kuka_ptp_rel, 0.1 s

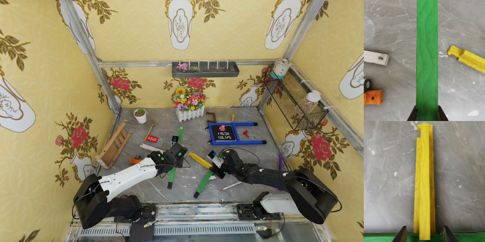R joints 33 75 22 5 -10 -12, 230 -109 41, 42 52 -75, 77 -64 0, 38. L joints -51 74 51 -36 -21 -33, 242 104 142, 58 -13 -81, -19 -98 2, 20. Camera -140 64 889, 65 0 -76, -1 -100 -1

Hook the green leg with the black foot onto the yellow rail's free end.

R: PTP_REL {A1 0.12, A2 1.18, A3 0.14, A4 1.04, A5 0.10, A6 0.11}
R: GRIP(39.0)
L: GRIP(0.2)
